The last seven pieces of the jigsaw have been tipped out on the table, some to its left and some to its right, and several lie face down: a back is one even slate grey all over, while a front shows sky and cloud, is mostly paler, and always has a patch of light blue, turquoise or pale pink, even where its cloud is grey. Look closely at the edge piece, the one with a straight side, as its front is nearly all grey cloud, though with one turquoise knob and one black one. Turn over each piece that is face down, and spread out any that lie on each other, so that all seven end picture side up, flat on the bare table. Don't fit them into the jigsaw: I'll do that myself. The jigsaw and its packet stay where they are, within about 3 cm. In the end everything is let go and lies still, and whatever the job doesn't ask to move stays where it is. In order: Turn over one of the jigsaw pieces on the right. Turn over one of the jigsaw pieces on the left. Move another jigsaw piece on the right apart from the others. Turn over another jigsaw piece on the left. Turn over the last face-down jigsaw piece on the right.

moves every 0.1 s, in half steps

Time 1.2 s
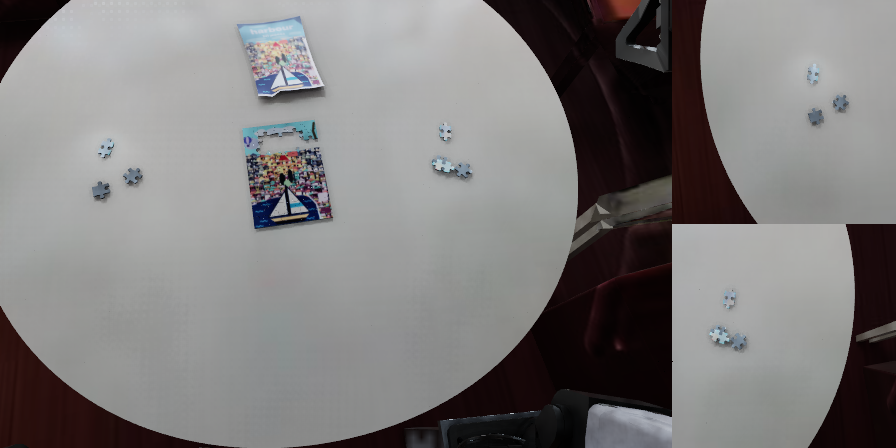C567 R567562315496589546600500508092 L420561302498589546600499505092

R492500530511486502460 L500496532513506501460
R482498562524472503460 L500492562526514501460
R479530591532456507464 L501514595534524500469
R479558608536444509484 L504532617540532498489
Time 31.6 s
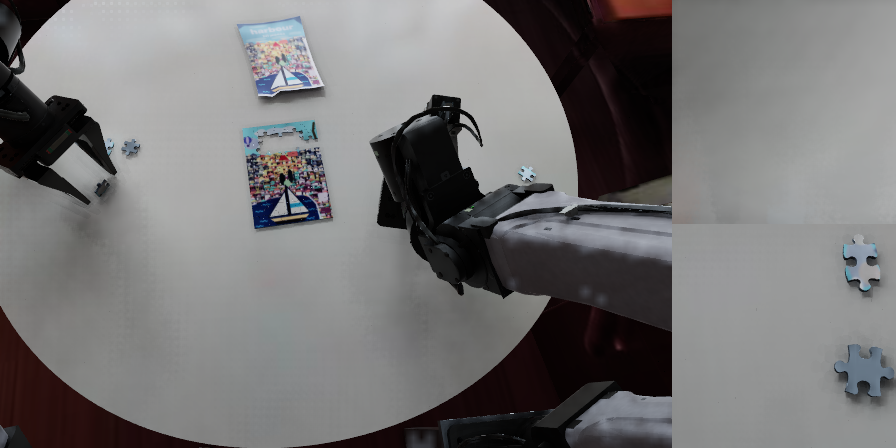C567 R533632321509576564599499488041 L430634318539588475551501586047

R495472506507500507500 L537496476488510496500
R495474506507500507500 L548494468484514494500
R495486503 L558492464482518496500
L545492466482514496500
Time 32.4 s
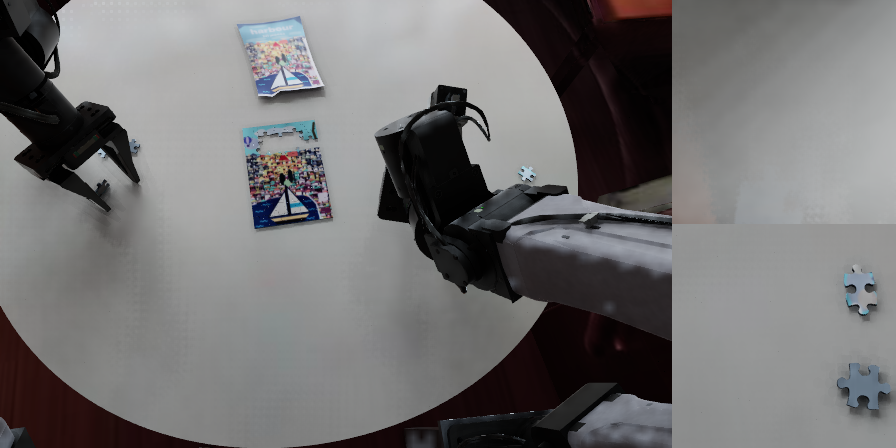C567 R532628322506573568599502488041 L437634316538587468557505582047

R499506498 L511492480490502497500
R499506498 L507492483492502499500
R499506498 L505496487494502499500
R499504498 L504498492
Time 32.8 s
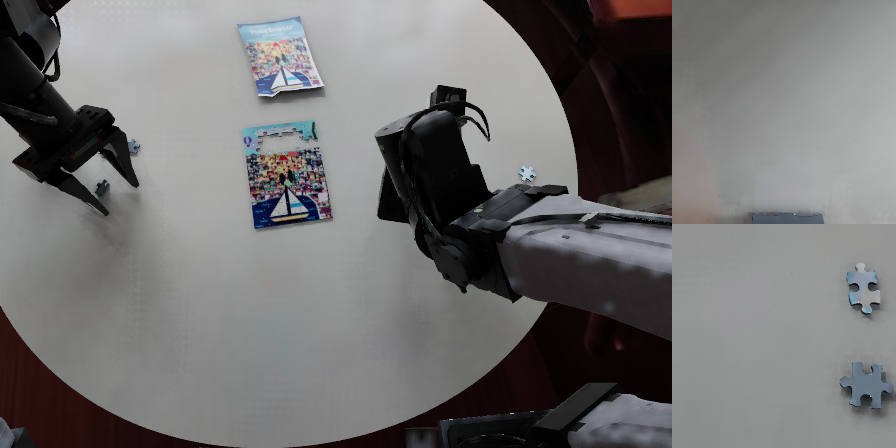C567 R532628322506574567599503488041 L438633314539585465557508582047

R502504499 L502498496
R502504499
R502504499
R500504500
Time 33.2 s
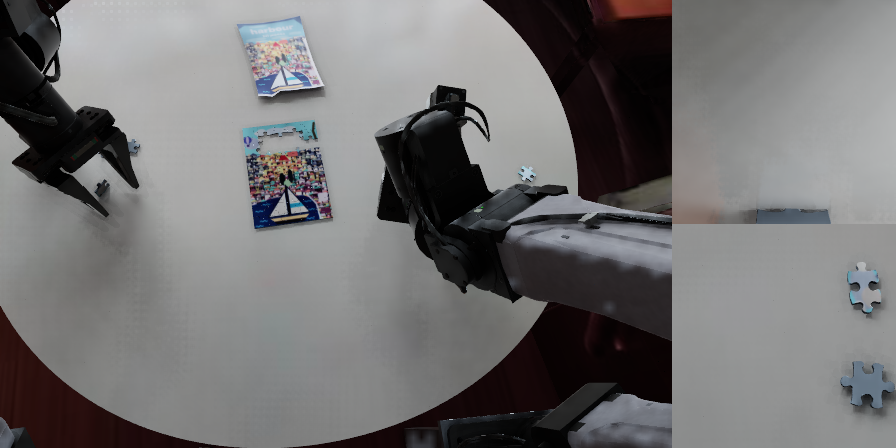C567 R532628322506574567599503488041 L438633314539585464558508581047

hold
hold
hold
hold
hold
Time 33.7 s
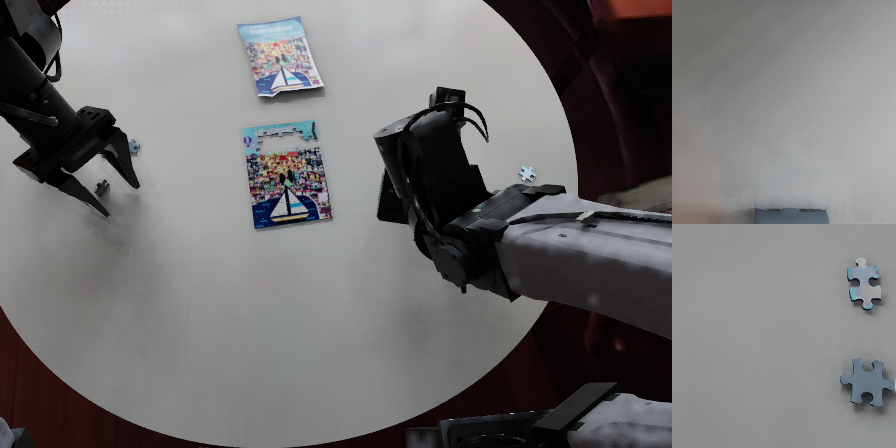C567 R532628322506574567599502488041 L438633314538585464558508581047

R493482500500488497500 L498502504503500500461
R487466499500476497500 L494504509506498501461
R487468499493460490500 L483504517510494500480
R490470503488448486500 L470504524514490502500
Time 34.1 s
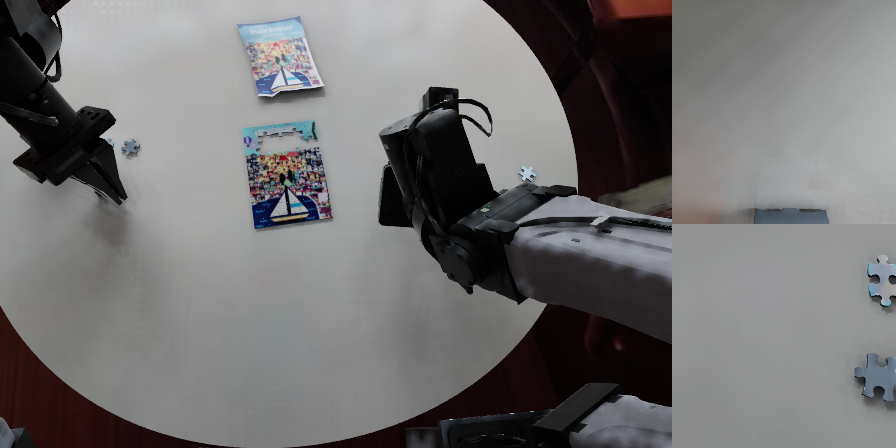C567 R531628321501577564600500499041 L438633314539585465558508581006

R496480508482434481500 L459502532517488503500
R496482508478422479500 L447500535521484505500
R497476510480410482500 L447496535522484504500
R499474508480402485500 L451490535523486505500
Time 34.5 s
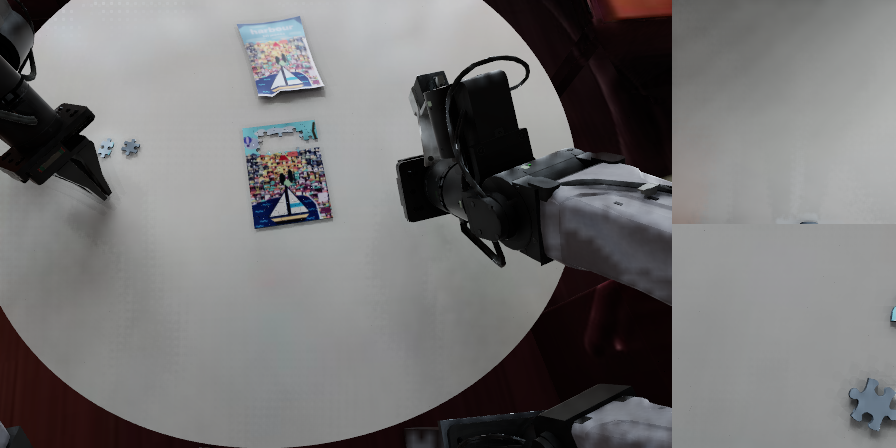C567 R534627323490584553595493529041 L432634316540587470552505585006

R502476503484398492500 L462474532523490505500
R500480497486394498500 L469458532526492506500
R502484489490394507500 L463448534526490523500
R500482486496396515500 L457440533526488540500
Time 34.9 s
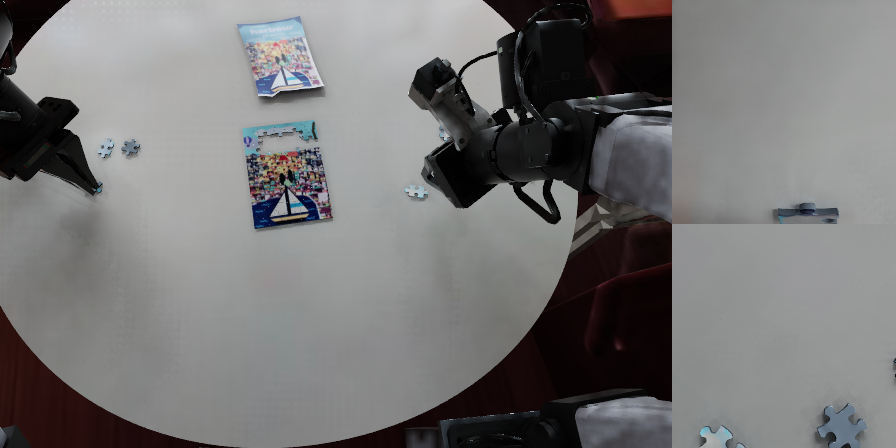C567 R538625325471588537575496566041 L429631317538589475549503587006

R501476487504400527500 L460450533521486561500
R501472487511406536500 L466466529513484574500
R507470493518418543500 L484478533515482587500
R512468496523428550500 L491480536519480597500
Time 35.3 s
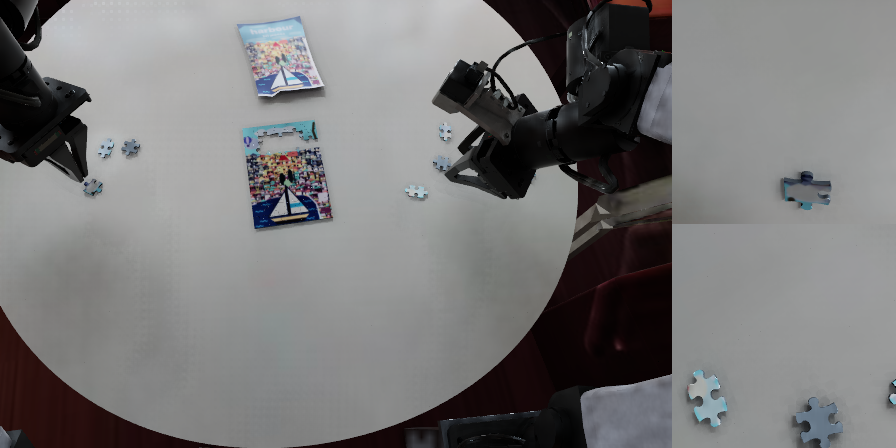C567 R543625326448582524546503589041 L428628318507597476546518587006

R516470501527444552500 L494470546533478602500
R519472506529456551500 L494458558547476604500
R517478503525470546500 L502454565563478603500
R516482506520480542500 L509452567572480598500
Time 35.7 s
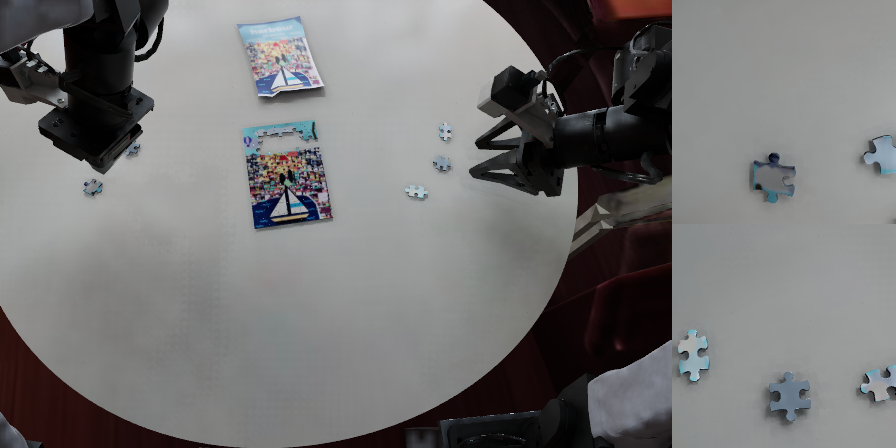C567 R549625328432570521531502595041 L433626321466593485536528589006

R508488501512488534500 L526460565578488589500
R502492499505492528500 L541468564581494580500
R495486496503494522500 L544490552570502563500
R492480496503496518500 L545510539558506554500
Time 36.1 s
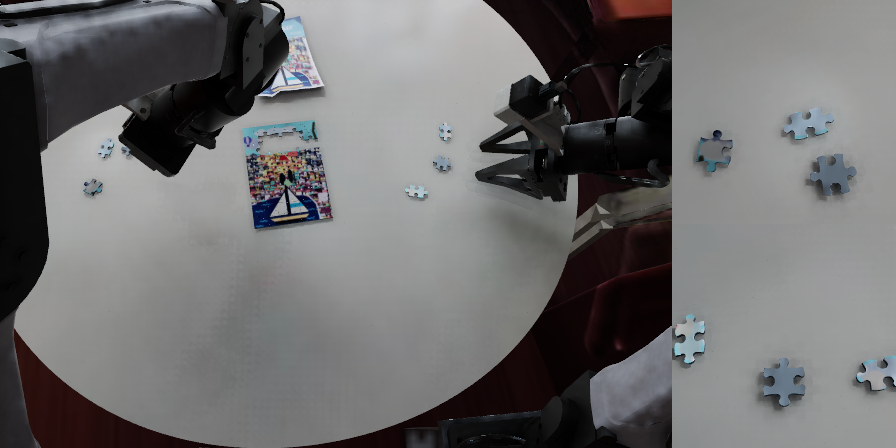C567 R551628328425563520526501596041 L444623327434574512532514594006

R492476499503498515500 L528516529544504538500
R492476499502500513500 L516516526534502527500
R494478499500500514500 L502506523527500518500
R493478497499500513500 L493500522523498511500
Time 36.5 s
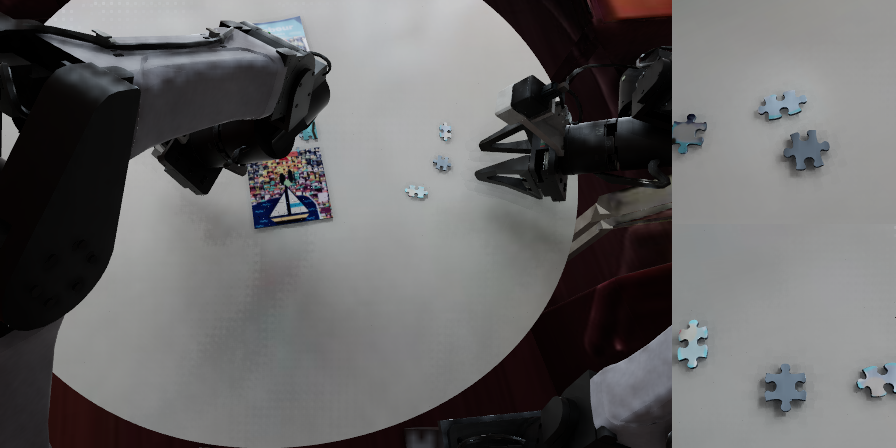C567 R551627328423560520526500597041 L449626328424561522535510593006

R494482499500500510500 L492496520520498508500
R496488498499500508500 L494496519518498504500
R498494497 L496498518518498504500
L496498518515498504500
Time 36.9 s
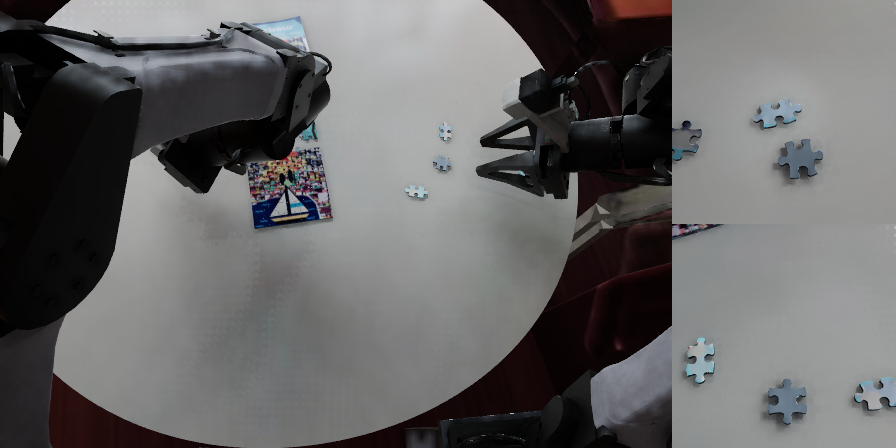C567 R550624328420557520526501597041 L448626329423559524534506594006

L495500513512500504500
L497500510508500501500
L499500506
hold
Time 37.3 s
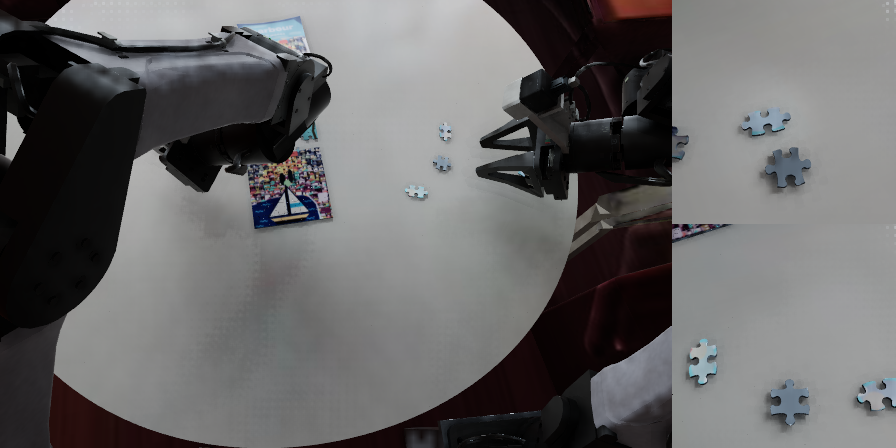C567 R550624328420557520526502597041 L448626330422557527534502594006

hold
hold
hold
hold
R496500512506502501500 L493496500500498503532
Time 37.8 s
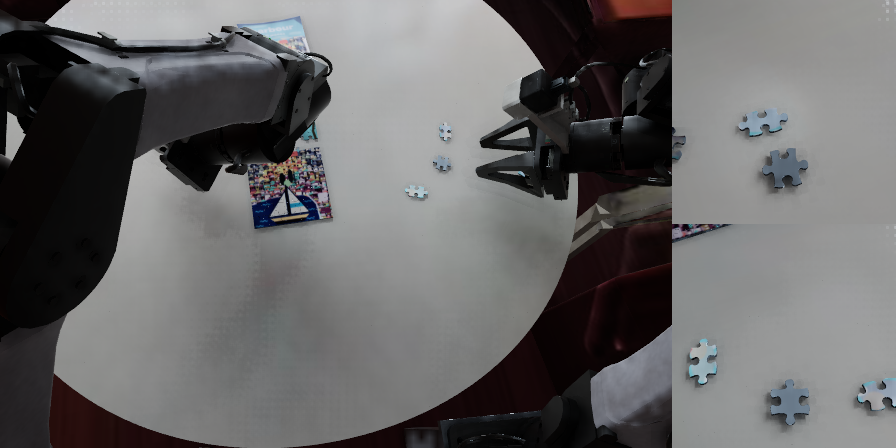C567 R550624328420557520526502597041 L448626330422557527534502594013

R493500522510502503500 L485494503502496506532
R479502529512502506500 L474496511503492510517
R466504531513500511500 L461498518502488513500
R455508527509498513500 L450504523502484513500
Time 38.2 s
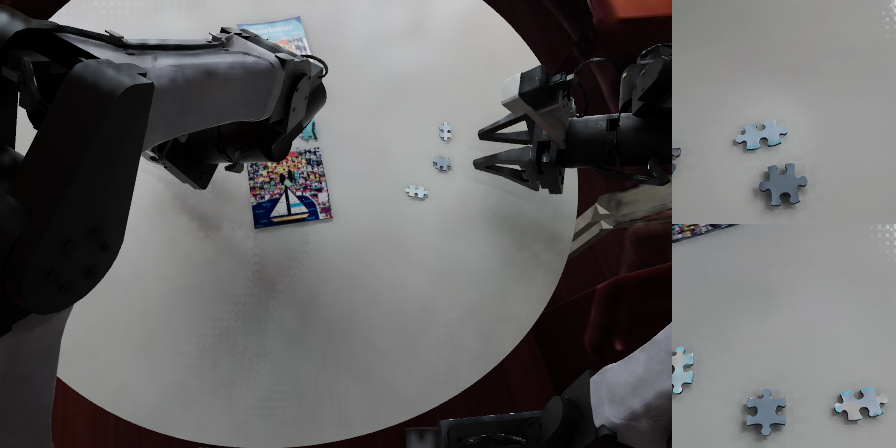C567 R549625331419554523526498596041 L445627332419553526531501595037

R446512517505496514500 L447502523501484512500
R453518506499496513500 L457502516498488511500
R463522497495498511500 L468506510494492509500
R474526491494500509500 L482506503493496507500
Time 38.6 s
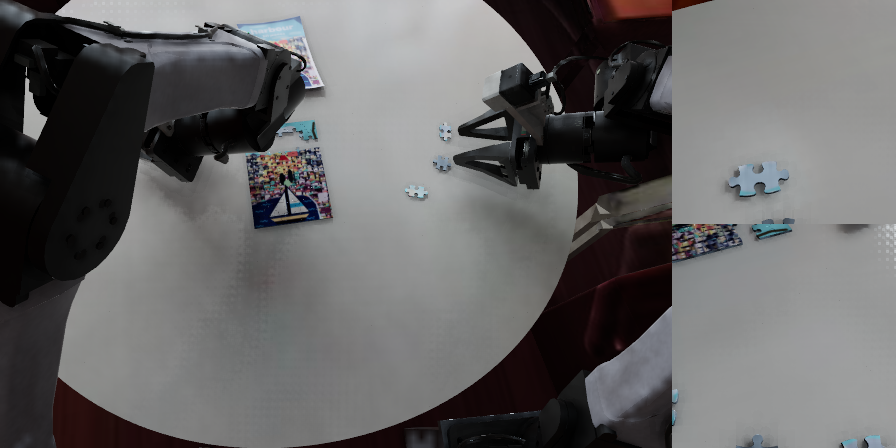C567 R544626333416550522525498597041 L440629334416550521525502597037

R479526488493500507500 L487506499492498506500
R482520488493500505500 L492502499493498505500
R483516490495498503500 L492500499493498505500
R483512490 L492498499495498503500
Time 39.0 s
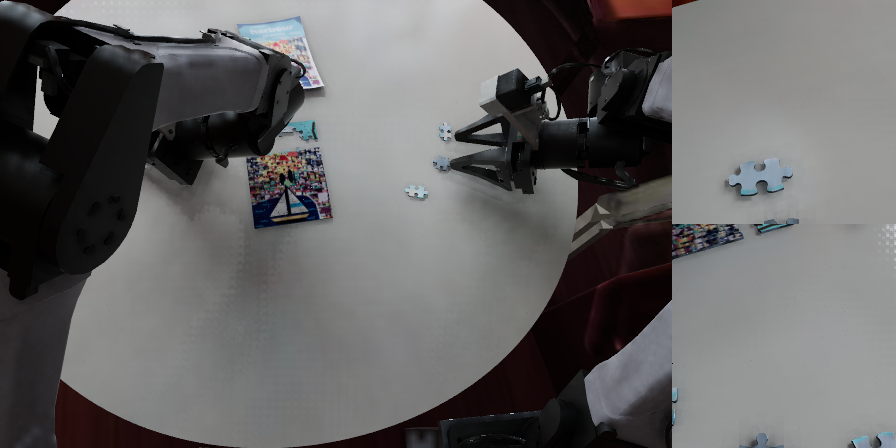C567 R544629333416549521525502597041 L439632334415549520525504597037

R483510490 L493494500
R484508492 L493492500
R484506492 L493492500
R484506492 L493492500
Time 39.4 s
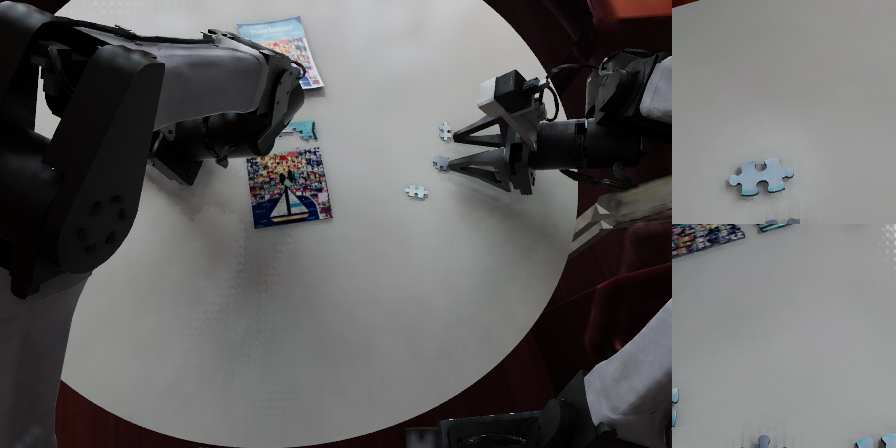C567 R543629332415549520525502597041 L439632334415549520525505597037

R487506492 L493492500
R492504496 L494494499
L496498498
hold
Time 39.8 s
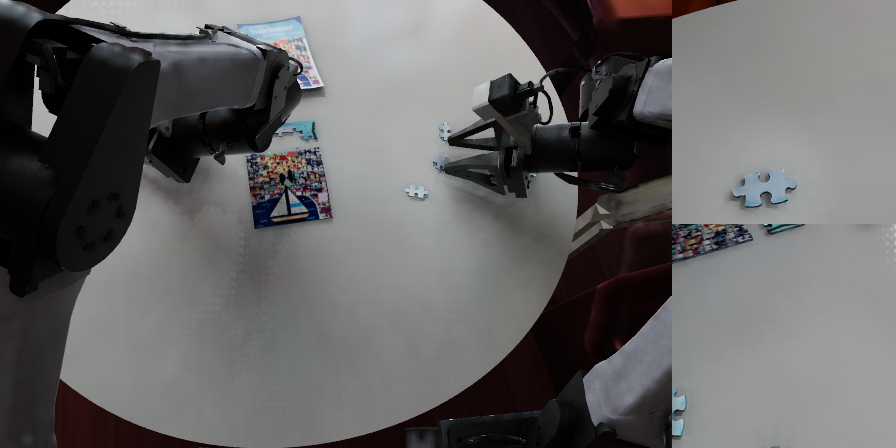C567 R542630332415549520524503597041 L438631334415548519524506597037

hold
hold
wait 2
R498516494494500502495 L500516497497500502495
R497532490490500503495 L498530494491500504495
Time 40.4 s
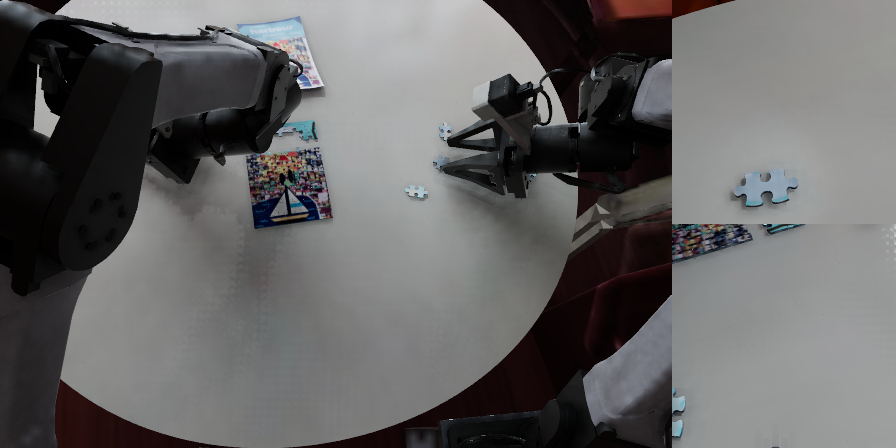C567 R542631331415548519524504597039 L438632334414548518524507597035

R496534488488500504495 L497532492491500504495
R497526490491500501495 L496526491492500503495
R503522490492500496495 L499526488493498497495
R505522489491500494495 L501526487492498496495
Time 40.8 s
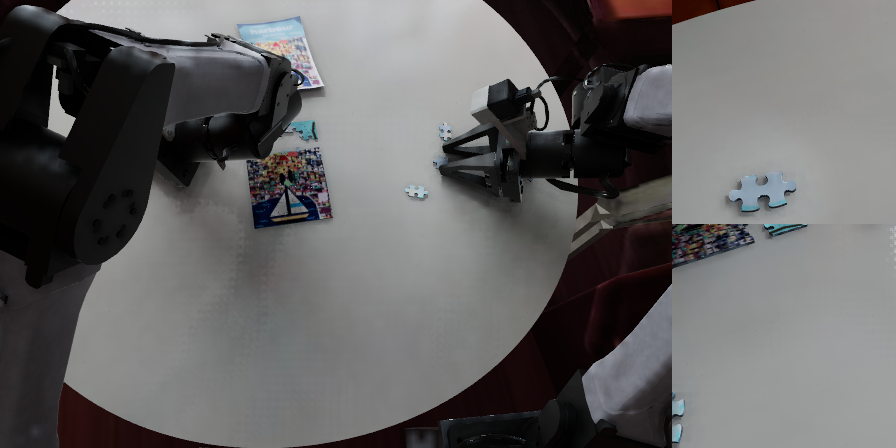C567 R541632331413545519524506597032 L437632334412544519525509596028

R504522488491500494495 L501526487494498495495
R505522489490500493495 L502526486494496495495
R505522487491500491495 L502524486493496493495
R506522488491500491495 L502524486493496493495
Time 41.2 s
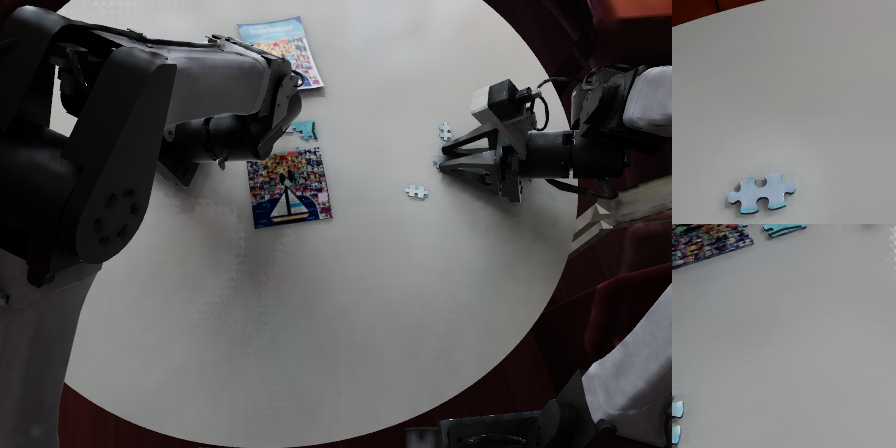C567 R541632332412544519525506597025 L437632334412544519525509596021

R505522487491500491495 L502524486493496493495
R505520487490498493495 L504524488493496493495
R505520487490498493495 L504522488493496493495
R504520488490500493495 L502520489494498495495
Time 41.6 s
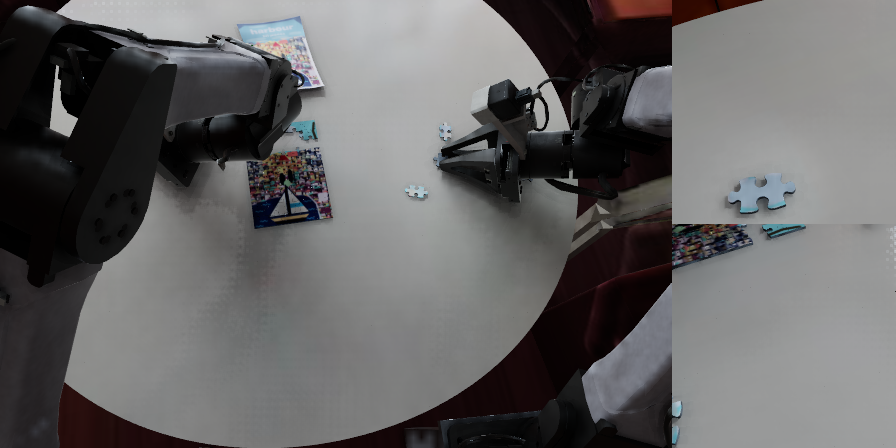C567 R541632332412544520525506597019 L437633334412544519525509596015

R504518488490500493495 L502520489494498495495
R504518488490498493495 L502520489494498495495
R504518488491498491495 L502520489494498495495
R505500494499498491508 L505502494499498491495
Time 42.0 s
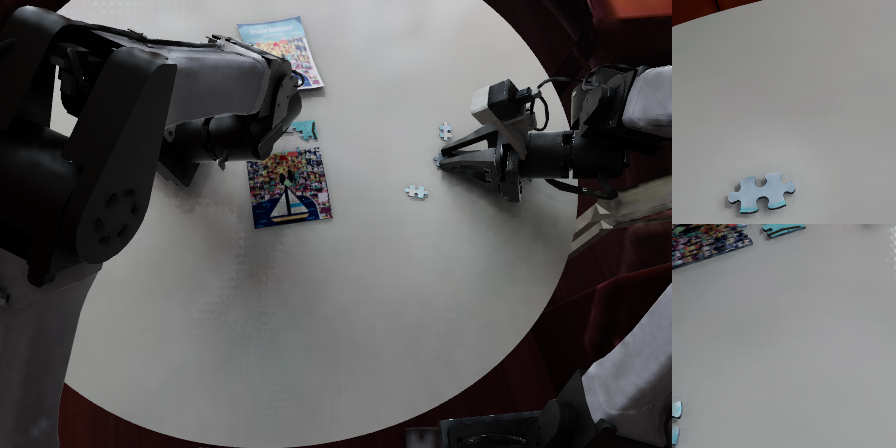C567 R541632332412544520525506597018 L437633334412544519525509596014

R507482500505500489500 L507482500505498489508
R510462507511500485500 L512464506510498486500
R514444517516500481500 L515446511515496480500
R519436521514500475500 L522438514515496470500
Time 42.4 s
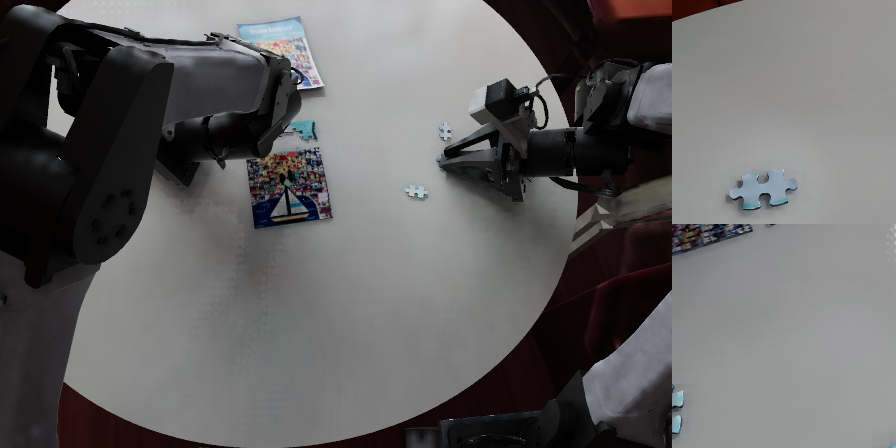C567 R542632331416550519525505597019 L438633334414547517524508597014

R519428523511502475500 L526428516513494464500
R513438518497502465500 L524436513504492450500
R509448516486504456500 L517442510496490442500
R504456509473504441500 L511444509488488428500
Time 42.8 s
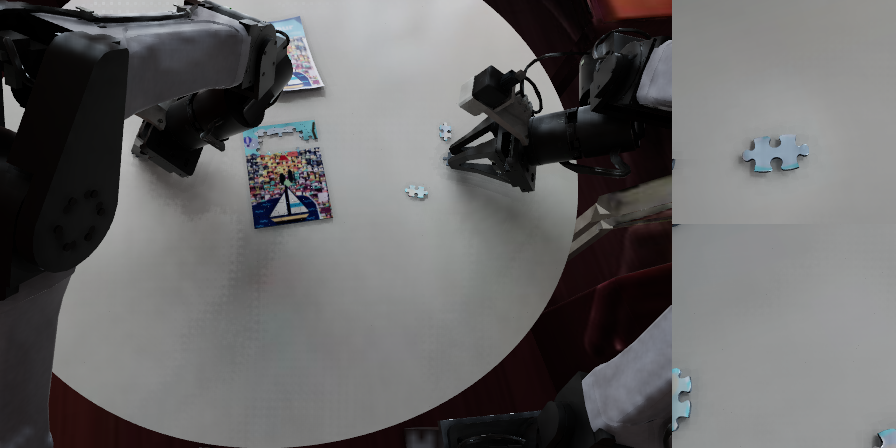C567 R542630331427567513525508596019 L440632333427568508518508598014

R504458502466506428500 L513444508484490416500
R511454495465508417500 L520444508483494404500
R520450486467512408500 L527442508486498397500
R533448481472514402500 L538438512490504392500
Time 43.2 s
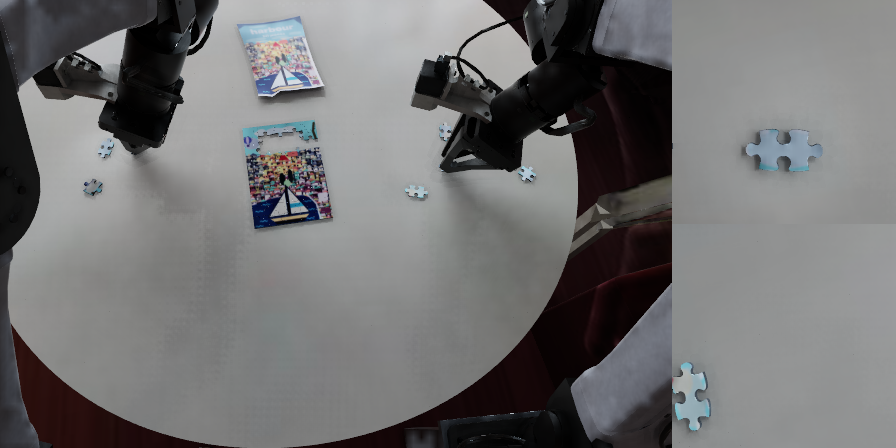C567 R540630328460592494529518594019 L439632333465593491511513598014

R543446482477516399500 L549436517497508389500
R546444489486512397500 L548432527507512392500
R544446496490510397500 L544426535515510396500
R532460507497504406500 L527428545521508409500
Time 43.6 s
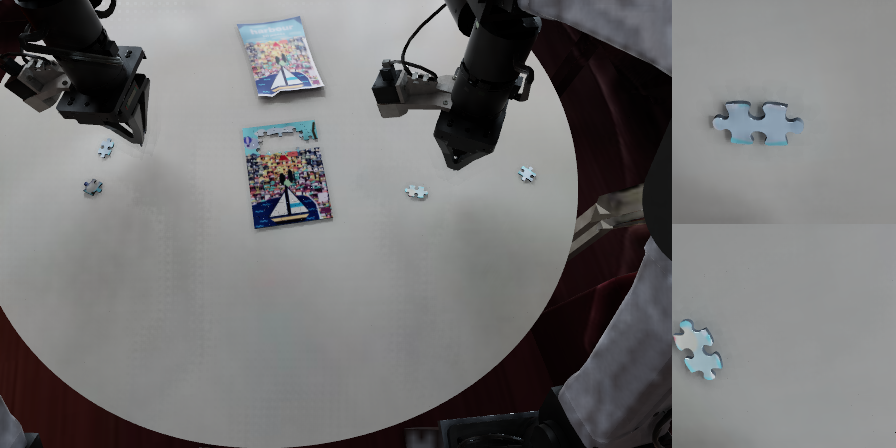C567 R542626327509599486536510593019 L441629335517598488513509599014

R523466511501498416500 L515438548524506419500
R516478516503496434500 L505470538518504438500
R508486519503494449500 L501494529511502453500
R504502517500498468500 L502510516505504472500
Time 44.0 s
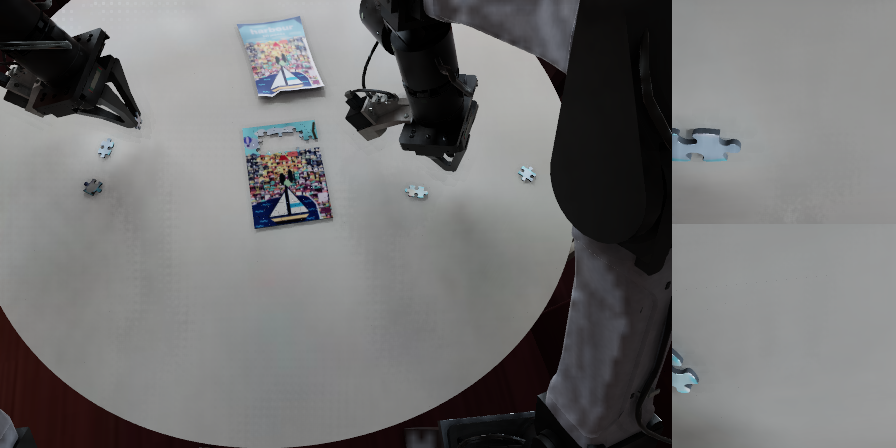C567 R542629327541590484534502594019 L439630340546588492511503599014

R499514516498500484500 L500514514505506487500
R495516513499502496500 L498510514506506498500
R490514517501504502500 L493506515506506505500
R489500520505502504500 L492500516507506507500
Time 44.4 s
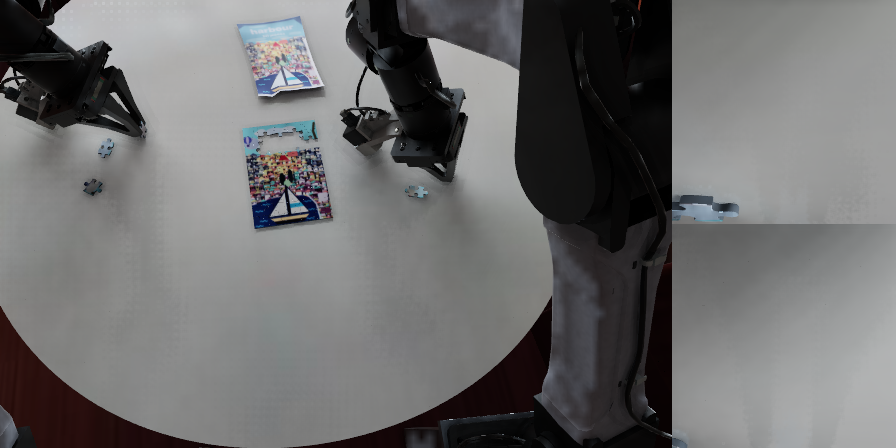C567 R542634326546586479534504594019 L439634339550586490512505599014

R488494521506502505500 L492500516507506507500
R488494521507500507500 L492500516509506506500
R488494521507500507500 L492500516510506507500
R488494521507500507500 L492500516510506507500
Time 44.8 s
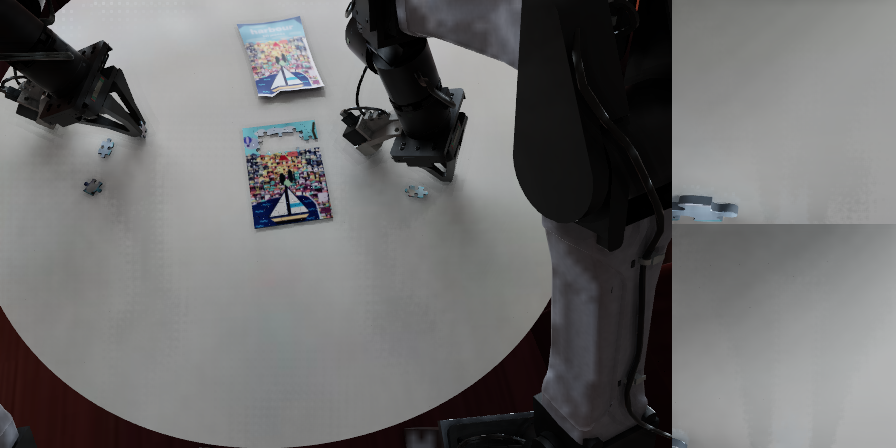C567 R542634326546586479535504594019 L439634339550586489512505599014

R488494521507500507500 L492500516509506506500
R488494521507500507500 L492500516509504506500
R490494517506500505500 L492500516507504507500
R493494507 L494500512506502505500
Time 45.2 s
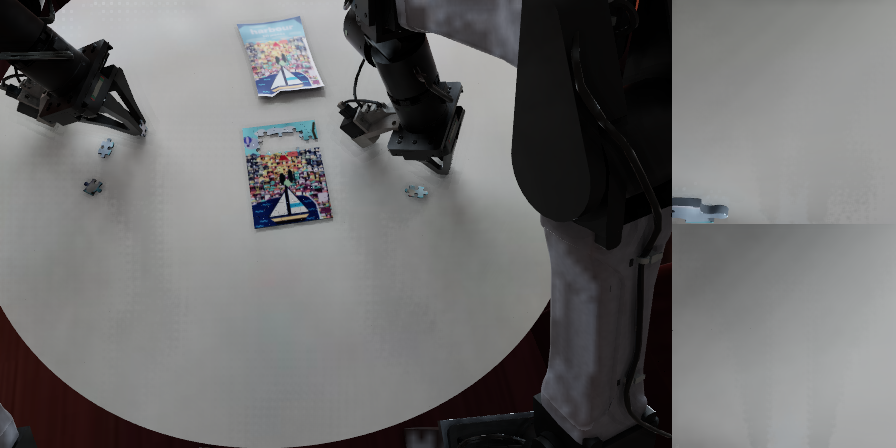C567 R541634329545588482535502594019 L439634340550586490514503599014

R498496501 L494498512506502505500
L494500509505500504500
L494500509505500504500
R500496497 L496500508505500504500
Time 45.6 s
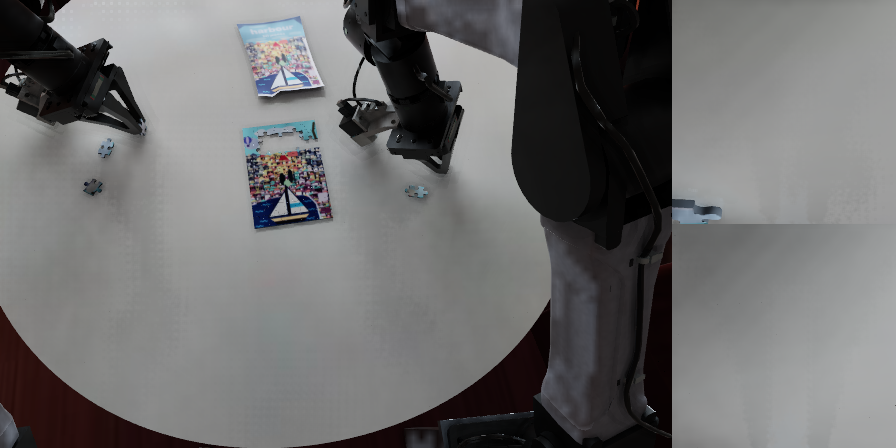C567 R541634329544588482535502594019 L439634340550586490514503599014

R502496499 L496500508503500505500
R502496499 L495498506
R502496499 L496498505
L497498502
hold
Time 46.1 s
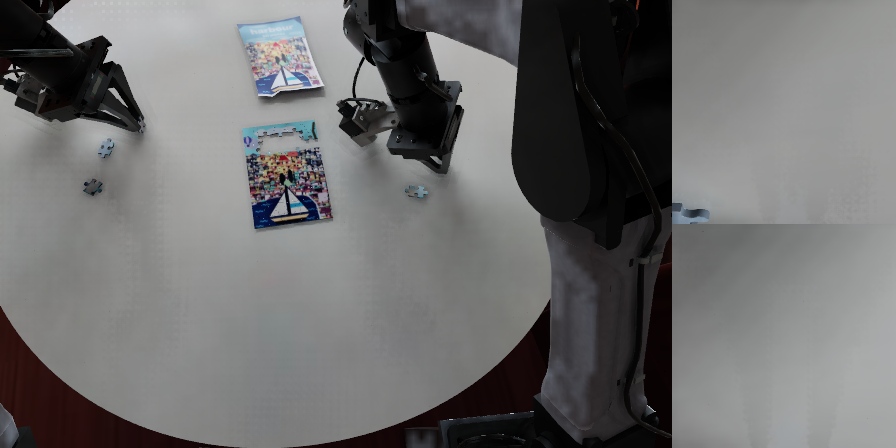C567 R541634329544588482535502594019 L439634341549587492514502599014

hold
hold
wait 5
R505496497497502500529 L503500498500502500529
R510494493497504500529 L509498496500502500530
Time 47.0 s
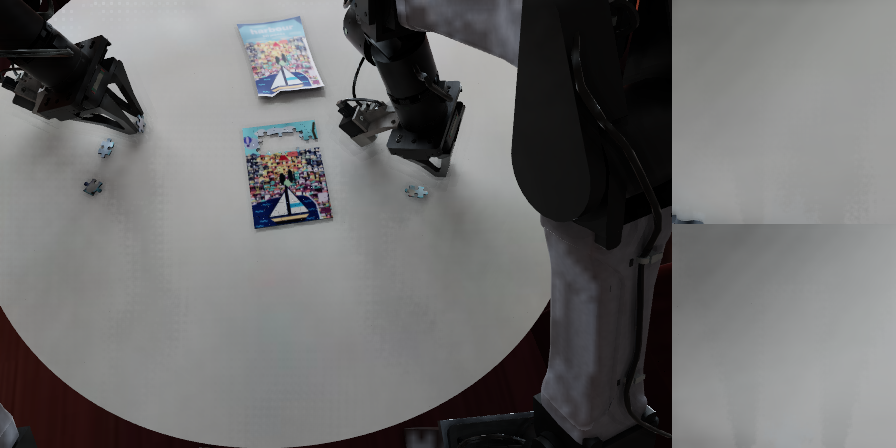C567 R541634329544588482535502594038 L437634342546589493515500599034

R525494487493506497517 L532496490498506497517
R536492482488510496500 L553492482493510493500
R551492479487514495500 L573490478491514491500
R558494478484516494500 L582490474491516491500
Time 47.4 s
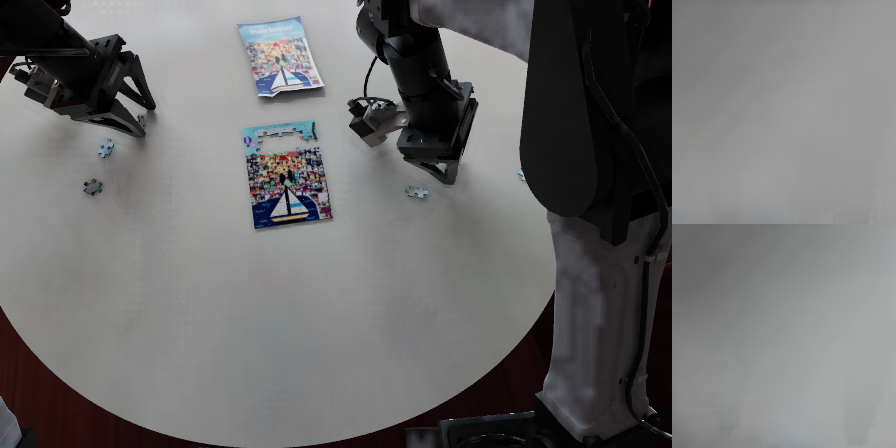C567 R545633328544587477539505592046 L442635343543590492520499598043

R542496483488512496500 L562490473490510490500
R524498485490506497500 L536490475490504490500
R511500487493502497500 L517490476489500491500
R507500490493500497500 L510490476489498491500
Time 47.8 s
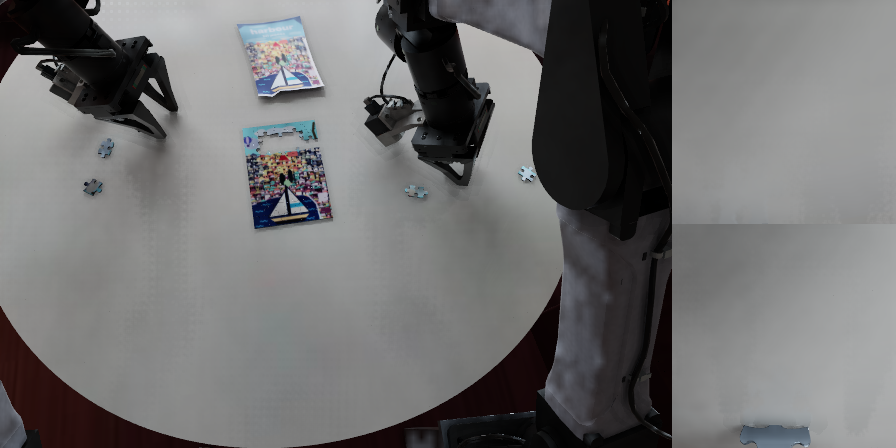C567 R548632327543586473542507590046 L448635343543590490525498597043

R506502491493502497500 L510490476489498491500
R506502491493502497500 L511490477489496491500
R505502494 L508490477489498491500
R504504495 L509490479490498493500
